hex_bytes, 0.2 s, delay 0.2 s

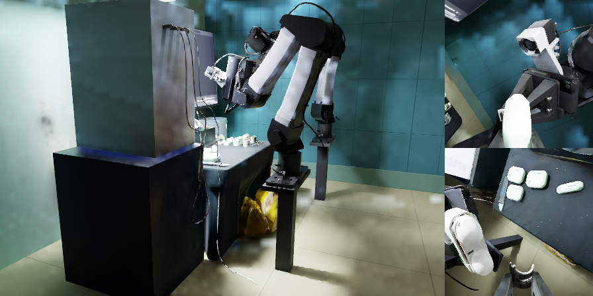R 103 49 1253, -40 74 -54, -3 58 81, 18. L 66 33 1193, 22 -9 97, 43 -88 -18, 20. Camera 270, 0 21 98, 100 0 0

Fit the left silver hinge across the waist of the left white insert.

7FB808806800800800D36800800800800800800E64
